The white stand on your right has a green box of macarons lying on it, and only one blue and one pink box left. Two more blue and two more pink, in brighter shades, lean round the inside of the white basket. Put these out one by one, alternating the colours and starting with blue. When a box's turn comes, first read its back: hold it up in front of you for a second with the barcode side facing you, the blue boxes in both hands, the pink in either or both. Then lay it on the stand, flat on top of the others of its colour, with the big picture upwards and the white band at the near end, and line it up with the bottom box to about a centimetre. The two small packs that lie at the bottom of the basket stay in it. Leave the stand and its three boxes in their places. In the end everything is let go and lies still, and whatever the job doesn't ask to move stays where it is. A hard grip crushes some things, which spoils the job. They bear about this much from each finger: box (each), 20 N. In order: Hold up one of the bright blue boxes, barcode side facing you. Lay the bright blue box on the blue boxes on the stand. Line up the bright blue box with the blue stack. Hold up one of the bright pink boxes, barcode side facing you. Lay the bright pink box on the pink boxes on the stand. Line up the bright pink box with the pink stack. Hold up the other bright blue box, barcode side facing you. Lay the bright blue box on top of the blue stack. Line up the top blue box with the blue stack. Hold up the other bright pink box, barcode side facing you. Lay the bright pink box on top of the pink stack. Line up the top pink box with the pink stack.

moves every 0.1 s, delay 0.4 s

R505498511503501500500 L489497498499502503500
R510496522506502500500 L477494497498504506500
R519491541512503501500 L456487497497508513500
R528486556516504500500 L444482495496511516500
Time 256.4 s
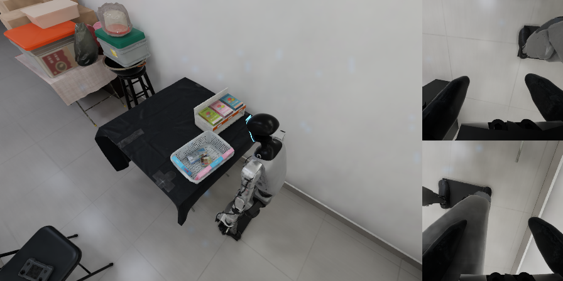C552 R575858449484598513541495591078e589767436 L521855347484598490552517584078e538764360

R537479562518504500500 L436474497497513520500
R541475560518505500500 L433469499498514521500
R544469553518504500500 L433459505501516523500
R547466546517503499500 L438453504503517522500
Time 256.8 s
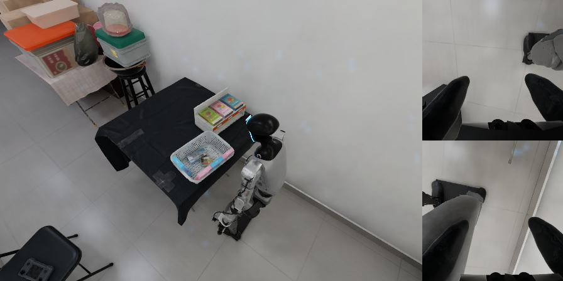C552 R581856459485596522543486589078e594767437 L509852346472595489556525579078e538764358

R550459538515501498500 L451441507507520520500
R550455534514500498500 L460433510511522518500
R543445530514498499500 L475426519517523513500
R537439528515496500500 L483423527521523510500
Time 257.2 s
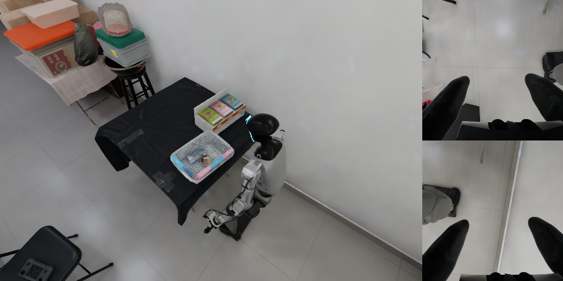C552 R601848473490592539545469584078e608763436 L489840345449586495560540569078e538760351

R518429528517493503500 L493422535524522507500
R503423530518490505500 L498423538526521505500
R480420530519487509500 L501423540528520504500
R468420528519485511500 L503423539529520504500
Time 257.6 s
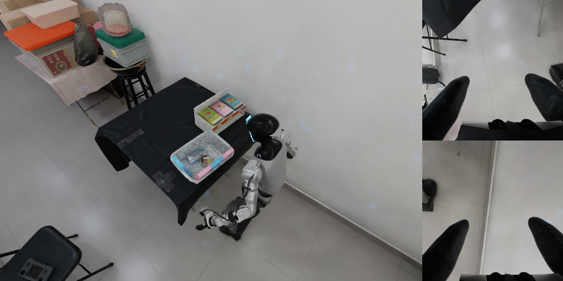C552 R620833480495586550542456579078e623754431 L482819347441578521572538558078e544752338

R455423523517483514500 L506422536529520505500
R450425520516483515500 L508421532529520506500
R444429513514482516500 L509423526526519508500
R442431508513482517500 L510426522524518509500
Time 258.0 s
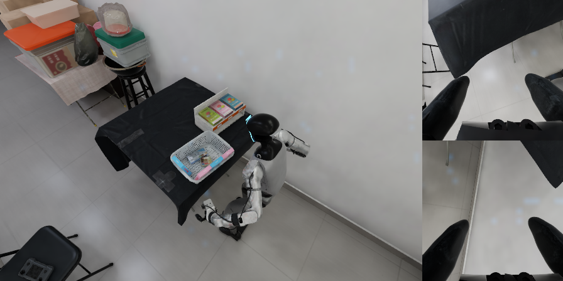C552 R620810485483576562536446576078e633741425 L485796360451566557585522548078e548743331

R440433501511482518500 L510437515519515509500
R439434496509482518500 L509447511515513508500
R439436489507482519500 L506461506510509507500
R439437484505481520500 L504470503508507506500
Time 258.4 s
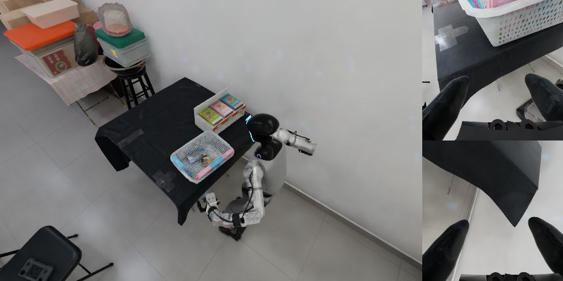C552 R604788488459563566532441575078e637733422 L490773369465542584593512533078e549738328

R441439478500481522500 L501480501504504505500
R441440473496481523500 L499487499502501504500
R448448472488483522500 L497491499500500503500
R454456473482485521500 L498492499500500503500
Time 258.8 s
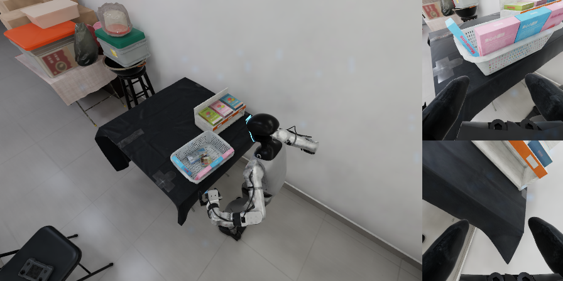C552 R584770485435547560530444577078e638729423 L493761373474527593596513523078e549736327

R466468479481489516500 L498492498500500503500
R475477484482492513500e501488520 L498493498500500503500
R485485489487495508500e501487516 L498494499
R489487492491496506500 L499496500
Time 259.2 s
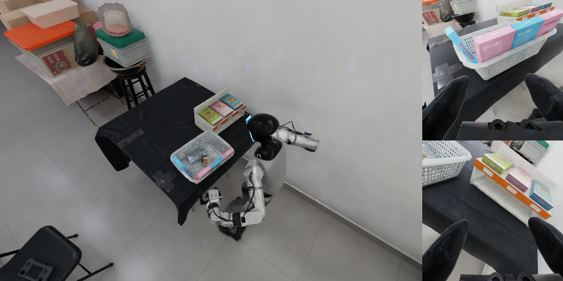C552 R567754477415535540526462589078e638727426 L494759373476526593597513522078e549735327

R494489497497498504500
R495491498500498503500
R497493498
R497493498
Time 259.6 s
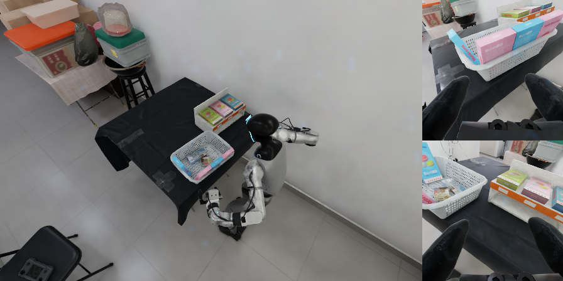C552 R561750472409532528523483596078e639724432 L493758372475525593596516522078e549735327

R497494498
R497494498
R498494499
R499496499
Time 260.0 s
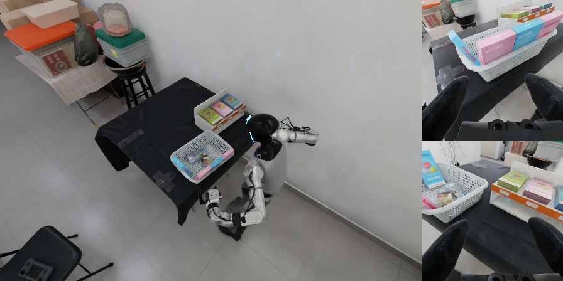C552 R560749472409531527523485596078e639724433 L493757372475525593596516522078e549735327

R499498500
hold
hold
hold
hold
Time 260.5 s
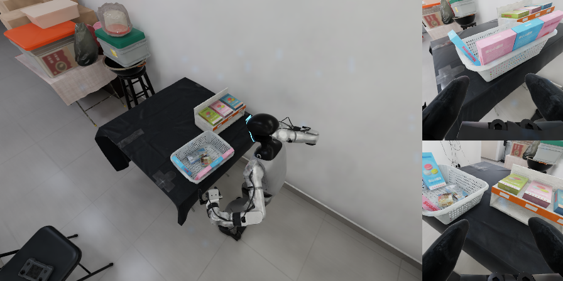C552 R560747472408530526522484596078e639723433 L493757372475525593596516522078e549735327

L492497508503504497479
L484494515505508493479
L472490526507513485487
L466488532507515479500
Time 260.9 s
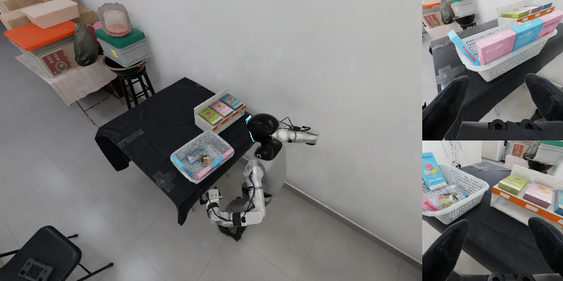C552 R560747472408530526522484596078e639723433 L493757372475525593596516522078e547735327

L461486534503512475500
L462487531498509472500
L464492526492503472500
L465496523488499473500
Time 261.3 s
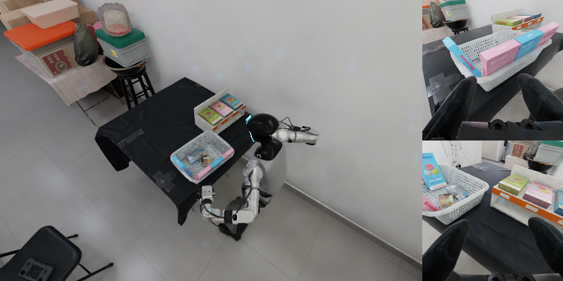C552 R560747472408529526522484596078e639723433 L485752381492520598600505507058e534735330

L468502519483494476500
L469505516480491478500
L472510512476487480500
L473510510475485482500
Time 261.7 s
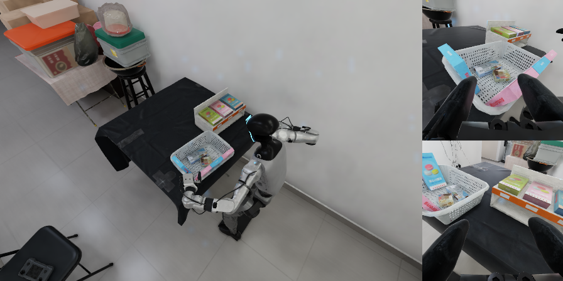C552 R560747472408529526522484596078e639723433 L471746393507524597597478499058e514730340

L476511508473483484500
L477511508473482486500
L482513507471482488500
L484513506469482490500
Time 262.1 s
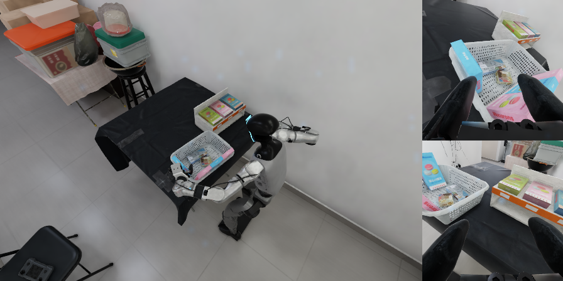C552 R560747472408530526522484596078e639723433 L461745401504543590590459515058e504724351

L487511502470484494500
L489509499472486497500
L492505495479490500500
L494500496484493502500
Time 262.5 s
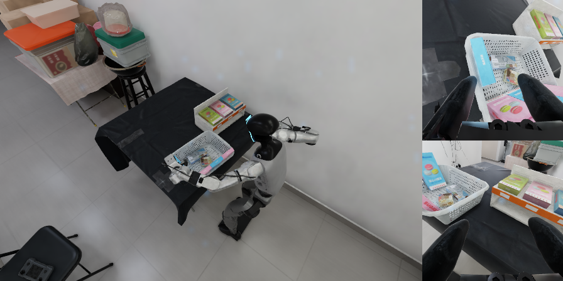C552 R560747472408530526522484596078e639723433 L454747406496567574579456543058e499718362

L495498496491496502500
L496496499495498502500
L497495499498499502500
L497494501
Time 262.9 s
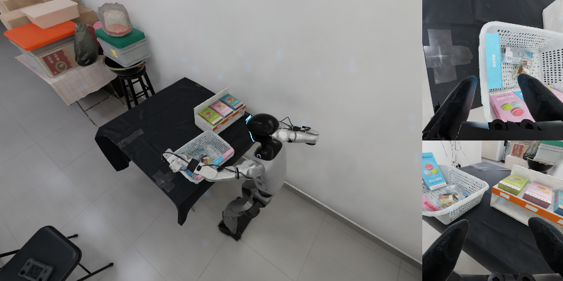C552 R560747472408530526522484596078e639723433 L452749406491584554571467562058e496714370

L498493502
L498494502
L498495501
L498497501
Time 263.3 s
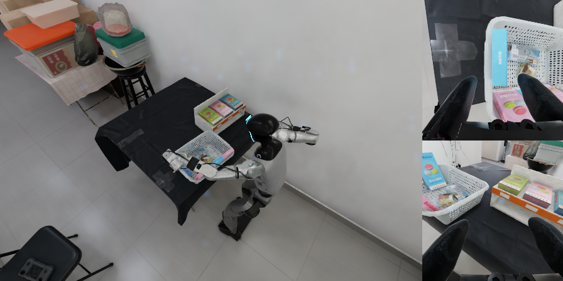C552 R560747472408530526522484596078e639723433 L452750405490585551570470564058e496713372

L499498501
hold
hold
hold
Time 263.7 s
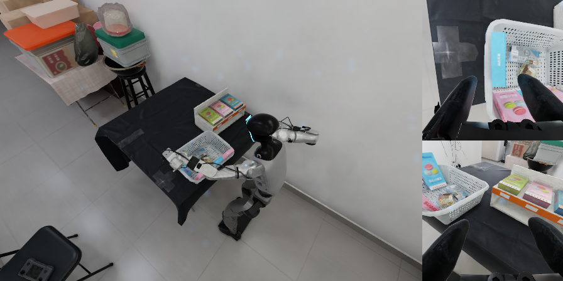C552 R560747472408530526522484596078e639723433 L451748406488585551571471565058e496713372

L500509505
L499518510
L499526516500501499495
L498527519501501499495
L497526514500500499491
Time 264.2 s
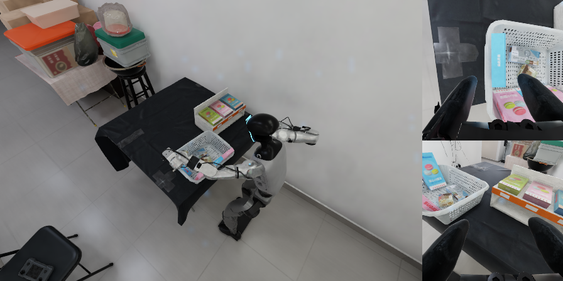C552 R560747472408530526522484596078e639723433 L451749406488586550571472565058e496714373

L497523510500499499491
L498517506500499499491
L498512503499499500491
L498506501499500500491
